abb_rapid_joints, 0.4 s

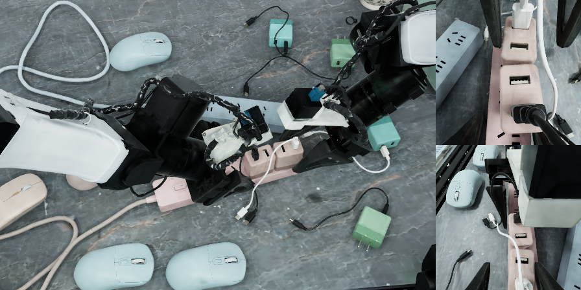R joints 6 100 53 -52 -48 -100, 236 -153 73, -18 73 -66, 97 22 -2, 47. L joints -51 111 51 11 19 19, 237 -74 25, 14 -69 -71, -98 -21 1, 58. Camera -119 -12 724, 50 -4 -87, -9 -100 0
T_ROB_R: MoveAbsJ [5.6,99.9,53.2,-51.7,-48.3,-100.2], vmax, fine, tool0;
T_ROB_R: g_MoveTo 47.2;
T_ROB_L: MoveAbsJ [-50.8,110.7,50.8,11.3,19.3,19.3], vmax, fine, tool0;
T_ROB_L: g_MoveTo 57.7;

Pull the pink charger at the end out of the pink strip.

T_ROB_R: MoveAbsJ [6.5,101.4,52.0,-45.8,-48.7,-97.9], vmax, fine, tool0;
T_ROB_R: g_MoveTo 48.3;
T_ROB_L: MoveAbsJ [-50.7,111.5,50.5,12.2,20.3,19.9], vmax, fine, tool0;
T_ROB_L: g_MoveTo 56.5;
